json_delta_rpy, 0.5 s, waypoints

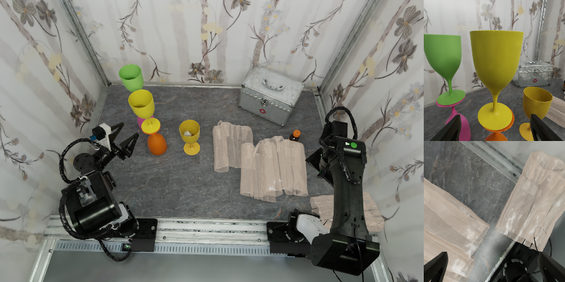R 151 -383 203, 12 -33 -94, -82 -56 9, 93. L 286 308 237, 80 -59 11, -59 -81 2, 74. Camera -190 9 951, 53 0 -85, 2 -100 1

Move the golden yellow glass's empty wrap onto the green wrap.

{"right": {"position": {"x": -26.5, "y": -58.9, "z": -17.3}, "rotation": {"roll": -2.7, "pitch": 4.9, "yaw": -25.9}}, "left": {"position": {"x": 0.1, "y": 0.0, "z": -0.1}}}
